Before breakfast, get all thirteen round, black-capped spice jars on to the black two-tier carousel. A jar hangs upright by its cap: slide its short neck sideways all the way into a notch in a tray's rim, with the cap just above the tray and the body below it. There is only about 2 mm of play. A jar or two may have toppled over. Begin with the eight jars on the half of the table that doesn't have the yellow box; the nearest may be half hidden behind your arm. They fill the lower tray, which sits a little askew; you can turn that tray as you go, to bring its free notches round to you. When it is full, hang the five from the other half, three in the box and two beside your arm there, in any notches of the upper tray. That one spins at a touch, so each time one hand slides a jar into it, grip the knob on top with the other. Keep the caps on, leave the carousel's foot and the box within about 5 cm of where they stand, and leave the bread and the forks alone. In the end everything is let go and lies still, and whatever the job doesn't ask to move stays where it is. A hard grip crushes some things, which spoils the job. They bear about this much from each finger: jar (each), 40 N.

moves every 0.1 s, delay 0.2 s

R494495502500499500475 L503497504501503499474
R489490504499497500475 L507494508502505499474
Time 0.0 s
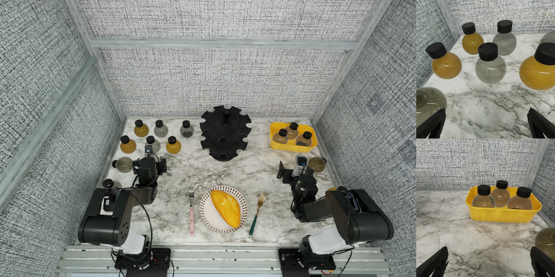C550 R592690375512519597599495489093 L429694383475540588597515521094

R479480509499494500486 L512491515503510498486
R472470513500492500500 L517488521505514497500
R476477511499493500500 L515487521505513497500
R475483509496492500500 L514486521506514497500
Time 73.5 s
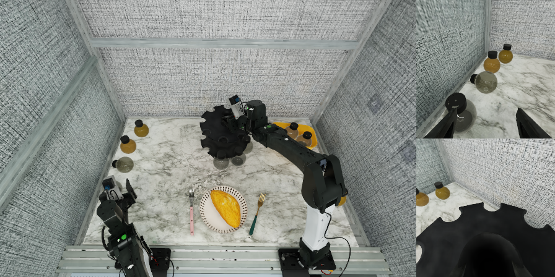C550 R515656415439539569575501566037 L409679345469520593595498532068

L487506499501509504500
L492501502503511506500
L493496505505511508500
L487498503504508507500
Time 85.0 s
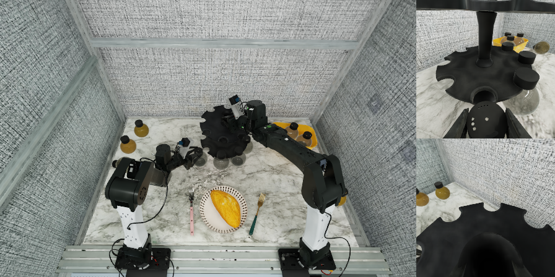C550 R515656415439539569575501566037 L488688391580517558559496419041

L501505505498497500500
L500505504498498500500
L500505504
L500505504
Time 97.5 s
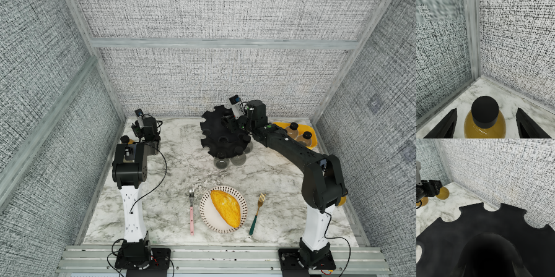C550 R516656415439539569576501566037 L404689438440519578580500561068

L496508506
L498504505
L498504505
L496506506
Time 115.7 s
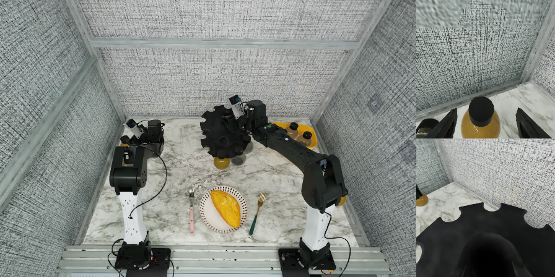C550 R516656415439539569575501566037 L397684411410518539539496592067

L497509496495499500500
L497508496495499500500
L497506497496499500500
L498503498
hold
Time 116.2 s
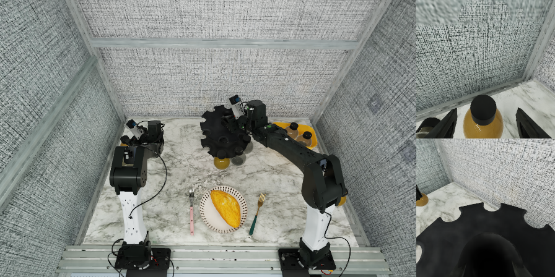C550 R516656415439539569575501566037 L397686411409519538538500592067

hold
hold
hold
hold
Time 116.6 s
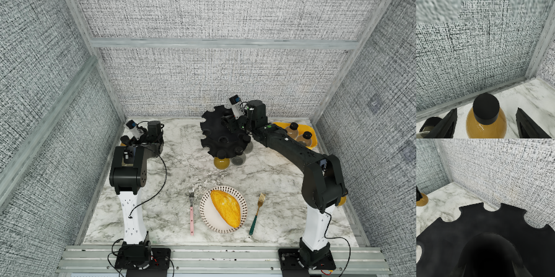C550 R516656415439539569575501566037 L396687410409520537538501593067

L496505502
L491510503
L488514504
L487513505
L491509507
L496503508502503500500
L498502509502504500500
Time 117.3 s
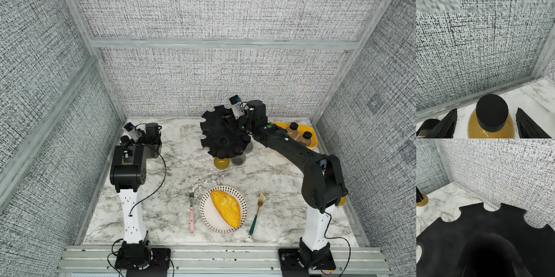C550 R516656415439539569575501566037 L392692410408520534535502594067

L498502509502504500500
L497504509501504500500
L496505509501504500500
L496505509501504500500
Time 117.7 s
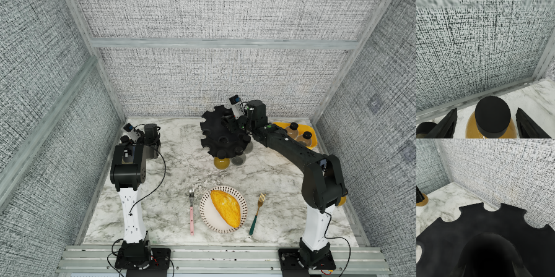C550 R516656415439539569575501566037 L390693411408519534535501594067

L498503508501504500500
L500500507501504500500
L501499507501504500500
L502498507500503500500
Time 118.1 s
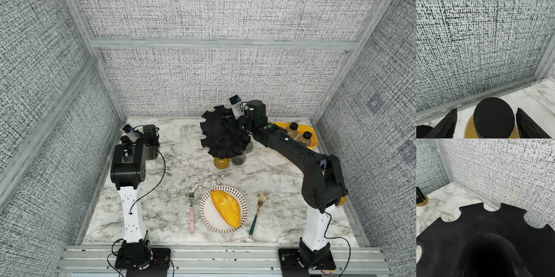C550 R516656415439539569575501566037 L389695411408519534535501594067

L502499506500503499500
L502500505500503499500
L502502503499503499500
L501501502
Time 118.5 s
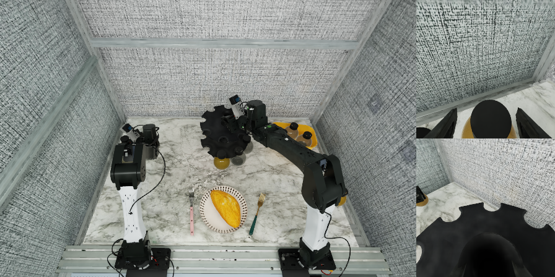C550 R516656415439539569575501566037 L389694412408519535536499593067

hold
hold
hold
hold
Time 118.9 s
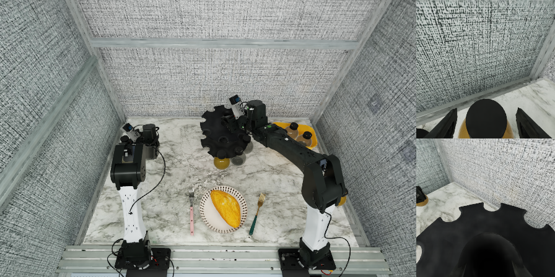C550 R516656415439539569575501566037 L389695413409520537538500593067

hold
L500500499500500501495
L500500499500500500495
L500500499500500500490
L500500499500500500490
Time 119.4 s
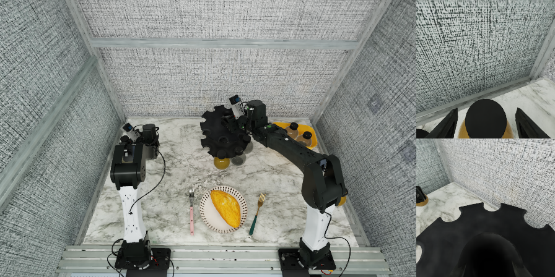C550 R516656415439539569575501566037 L389695413409520537538500592063

L500500499500500500490
L500500499500500500490
L500500499501500500490
L500499499501500500490
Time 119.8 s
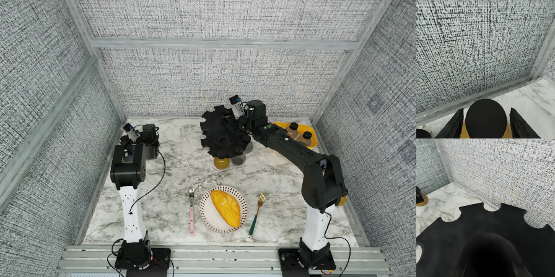C550 R516656415439539569575501566037 L389695413409520537538501592049

L500499500501500500490
L500498501501500500493
L500498501501500500494
L500498501501500500495
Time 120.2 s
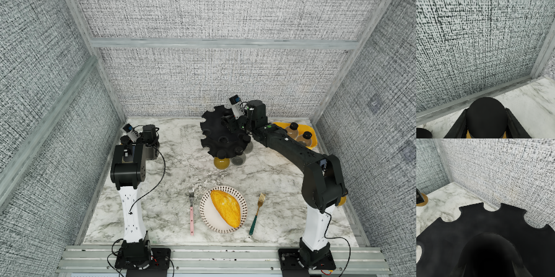C550 R516656415439539569575501566037 L389695413409520537538501592040

L500498501501500500495
L503491500501502500505
L505485499501504500500
L517480496501510500500
L529476494501516500500
L540475495503522500500
L548475498504526500500
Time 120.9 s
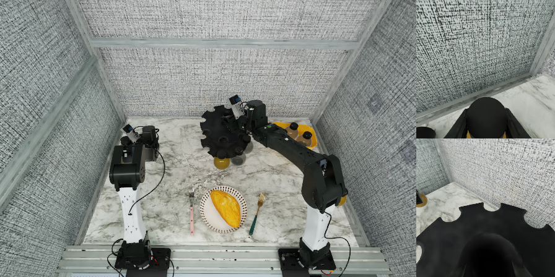C550 R516656415439539569575501566037 L391695410412522542543503590040

L552479501505528500500
L550482501505529500500
L547483501505529499500
L546483501505530499500
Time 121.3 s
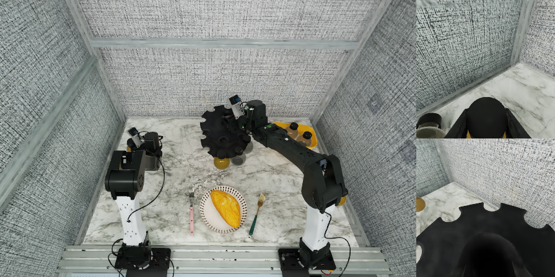C550 R516656415439539569575501566037 L404692406425523562564502577040

L546482502506530499500
L547483502506531499500
L548484501506531499500
L548484500505531499500
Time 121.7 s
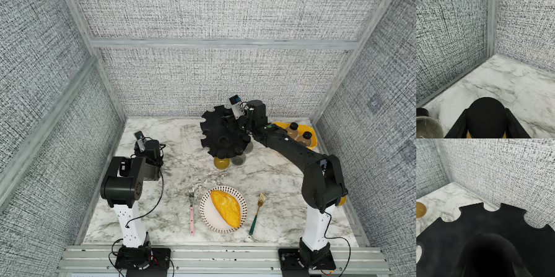C550 R516656415439539569575501566037 L416692403447524581584500554040

L548483500506531499500
L548482499506532500500
L549483498506532500500
L548483497506532500500
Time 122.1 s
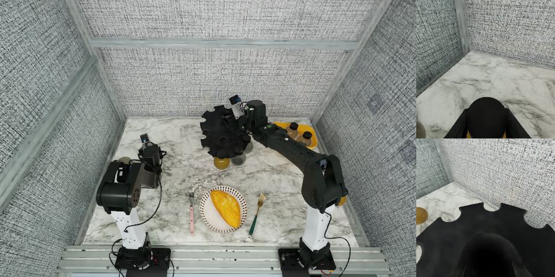C550 R516656415439539569575501566037 L427692401472525593595498530040

L547482497506532499500
L547481496506532499500
L547481494506532499500
L545482492505531499500
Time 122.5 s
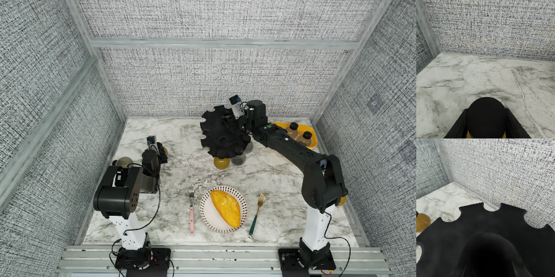C550 R516656415439539569575501566037 L440691400500524597600496501040

L545484491505531499500
L546485490505531499500
L547488488504531500500
L547489487504532500500
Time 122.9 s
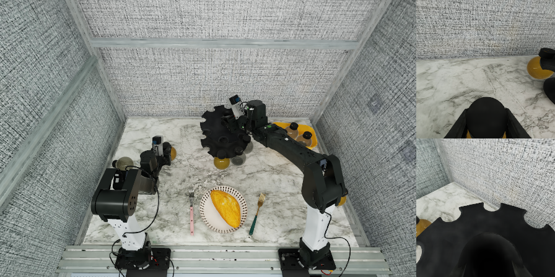C550 R516656415439539569575501566037 L450689398524523594597494477040

L548491486504532499500
L550492486503532499500
L553495487503532499500
L555500487503532499500
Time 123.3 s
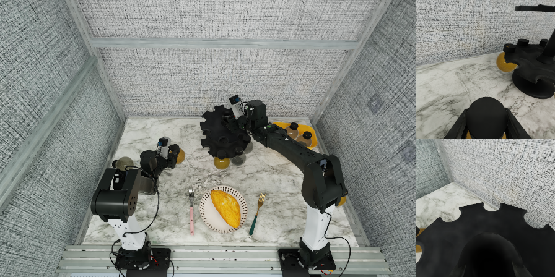C550 R516656415439539569575501566037 L461688394549521585587494451040

L556506488501530500500
L551506490501526500500
L542502494502521499500
L535500496502517499500
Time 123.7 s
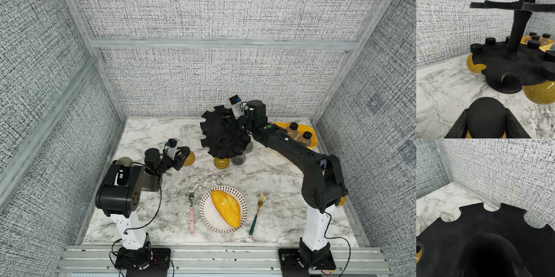C550 R516656415439539569575501566037 L476689391571519568570494429040

L528501500501512499500
L523498503502508500500
L519498505502506500500
L517498505501504500500
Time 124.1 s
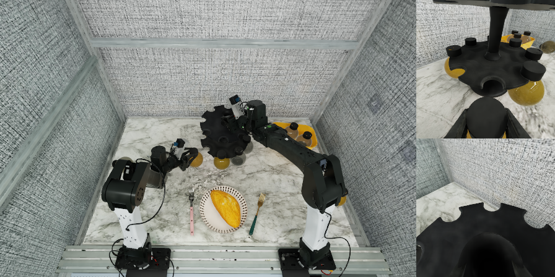C550 R516656415439539569575501566037 L483690391577518561563494422040

L515500505500503500500
L515500506
L514501507
L511502507
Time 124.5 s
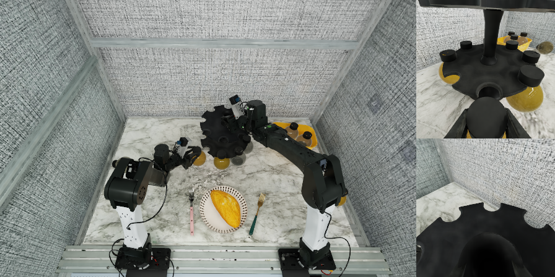C550 R516656415439539569575501566037 L486689392579518559561495421040

L509502505
L507502504
L506501503
L506501503
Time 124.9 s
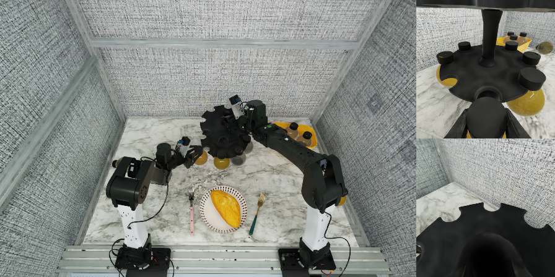C550 R516656415439539569575501566037 L487689393579518559561495421040

L506501503
L505501502
L503501501
hold
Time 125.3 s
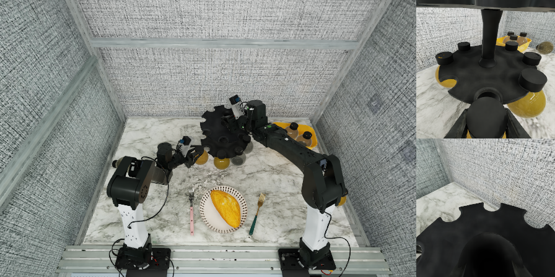C550 R516656415439539569575501566037 L489689393579518558560495420040

hold
hold
L504500503
L508501505500501499500
L511501507
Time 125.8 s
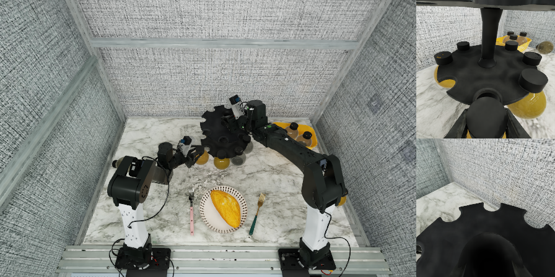C550 R516656415439539569575501566037 L489689394579518558560495420040

L511501507
L509500507
L508500507
L508501507
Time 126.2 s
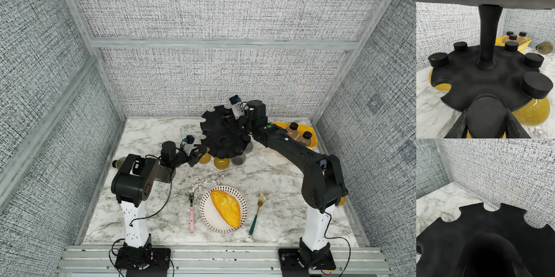C550 R516656415439539569575501566037 L493690396580518557559494419040

L508500506
L507499502500496500500
L505498497499493500500
L507498492499487500500
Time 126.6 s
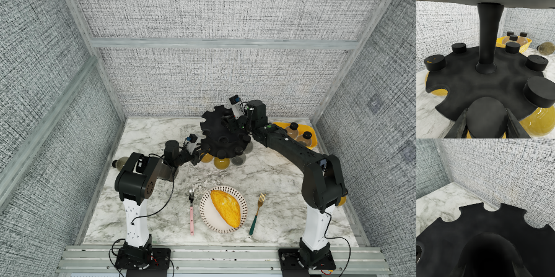C550 R516656415439539569575501566037 L496691398579518558560494420040

L508497487499483500500
L510495484499479500500
L511495485498476500500
L510495488498474499500
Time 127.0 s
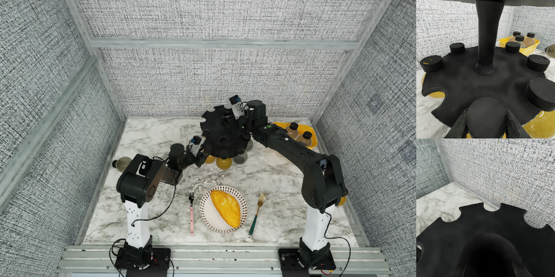C550 R516656415439539569575501566037 L500691394570520569571494430040

L509496491499473499500
L507496494499472500500
R499501498 L505496496499471500500
R499501498 L496497500499477500500
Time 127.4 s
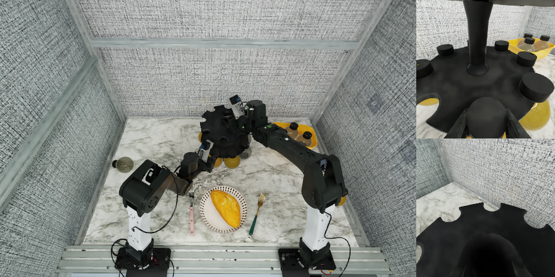C550 R516656415439539569576501565037 L509690389555520581584494445040

R499500498 L493497503498477500500
R499500499 L493497504498479500500
R499501499 L495497504499479500500
R499501498 L496497502500484500500
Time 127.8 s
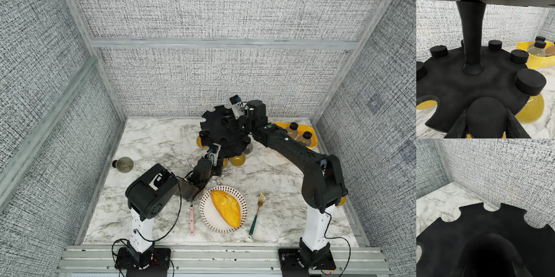C550 R516656415439539569576501565037 L511690388541522589591494460040

R499501498 L497499502500486500500
R499501498 L496499503499487500500
R499501498 L498499503499486500500
R499501498 L500499501499486500500
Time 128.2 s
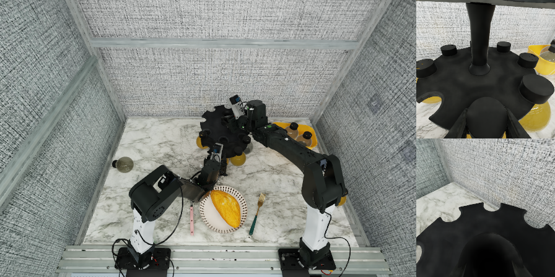C550 R516656415439539569576501565037 L512689388529522593596495471040

R499501498 L500499501500487500500
R499501499 L497499501500490500500
R499501498 L493499502500493500500
R499500498 L492499502500495500500
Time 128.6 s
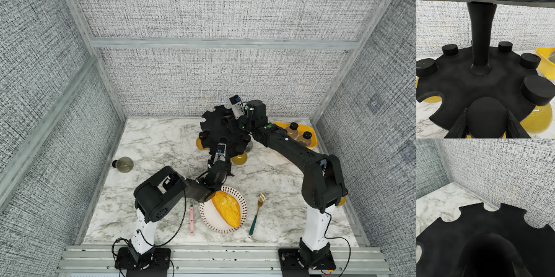C550 R516656415439539569576501565037 L515689388521523595598495480040

R499501498 L493499502501496500500
R499501498 L494498502501497499500
R499500498 L495498502501497499500
R499500498 L496498502
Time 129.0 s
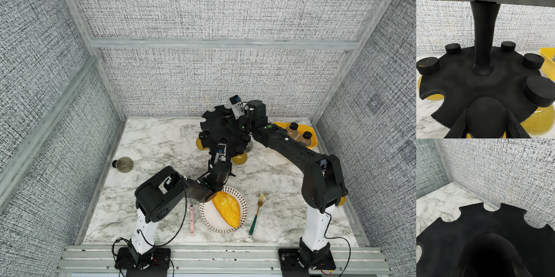C550 R516656415439539569576501565037 L514689388518523596598495483040

R499501499 L496498502
R499501498 L498498501
R499501498
R499501498
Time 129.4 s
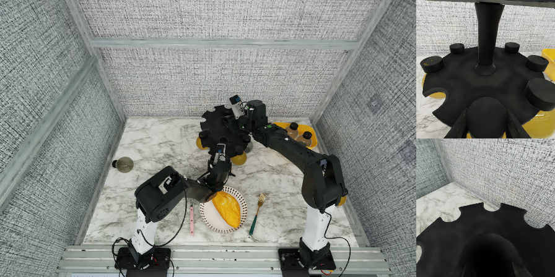C550 R516656415439539569576501565037 L513689388517523596599495484040

R499500498 L499499500500500500540
R499500498 L499499500500500500540
R499500498 L498498493499499500538
R499501498 L497498485498499500515
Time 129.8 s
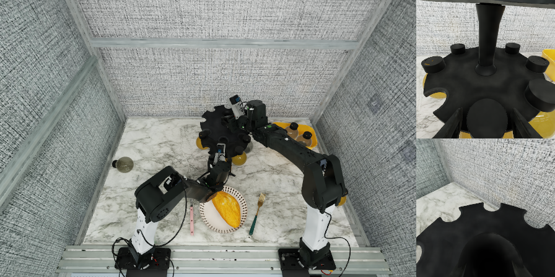C550 R516656415439539569576501565037 L513689388516523596599495485082

R499501498 L488497474496496501508
R499501498 L480497463494495502500
R499500498 L482496470495495502500
R499500498 L472499477493493502500
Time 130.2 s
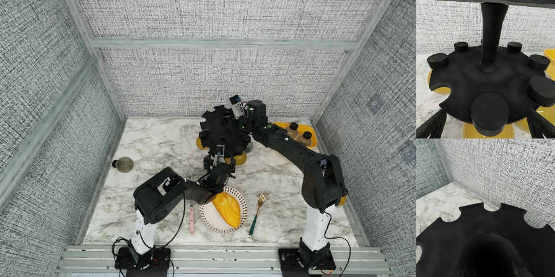C550 R516656415439539569576501565037 L511689383513525596599494488092

R499500499 L462506483491492504500
R499501498 L452512481489491505500
R499501498 L449510485488490505500
R499500498 L446511491488488505500
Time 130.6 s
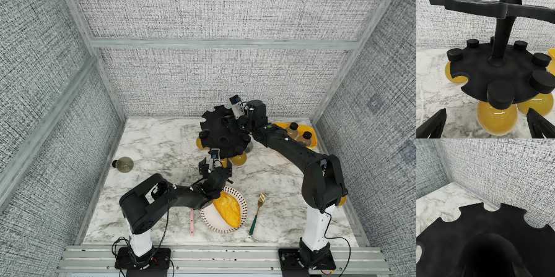C550 R516656415439539569576501565037 L502686376506530595600493495092

R499500498 L444512493487488505500
R499501498 L458514492489491505500
R499501499 L458515492487491505500
R499501498 L457515493486491504500
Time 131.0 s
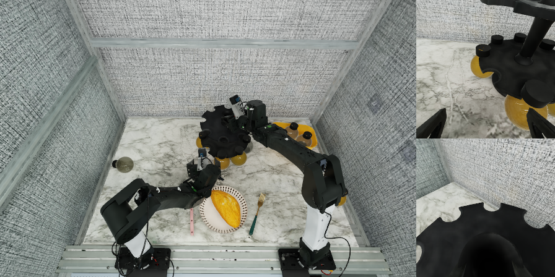C550 R516656415439539569576501565037 L488686376495537593600494508092

R499501499 L448514495485489503500
R499500498 L447511495485488502500
R499501498 L450512494484488501500
R499501498 L456512494484489500500
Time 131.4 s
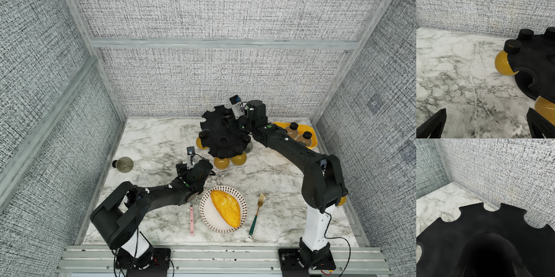C550 R516656415439539569576501565037 L475688377483544588598497521092

R499500498 L457510495484489499500
R499501498 L456508495484489498500
R499501498 L460507494485490498500
R499500498 L459507493485489497500
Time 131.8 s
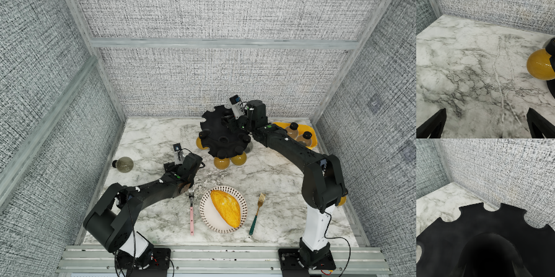C550 R516656415439539569576501565037 L460690379471554579594500535092

R499500498 L459508492484489496500
R499501498 L462507492485489496500
R499500498 L461509491485489496500
R499501498 L461512490484489496500
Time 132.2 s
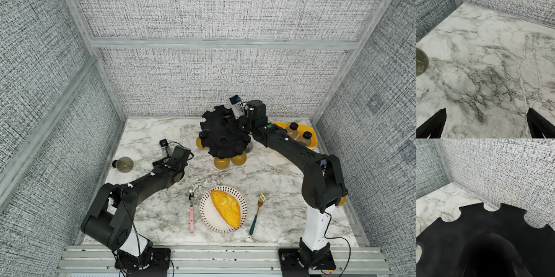C550 R516656415439539569576501565037 L446690380461563568587501549092

R499500498 L462515490483489496500
R499501499 L461516490483489495500
R499501498 L462515489483489494500
R499500498 L462514489484489494500
